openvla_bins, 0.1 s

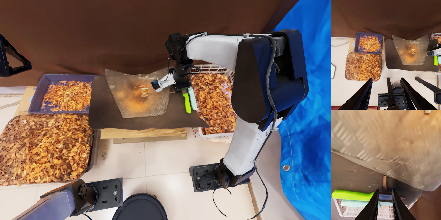R 49 -98 608, -8 37 93, -32 -89 33, 28. L -308 -86 256, -12 -10 99, 99 -8 11, 61. Camera 549, 7 -40 -91

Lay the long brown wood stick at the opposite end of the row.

128 128 128 128 128 128 74 128 128 128 128 128 128 168
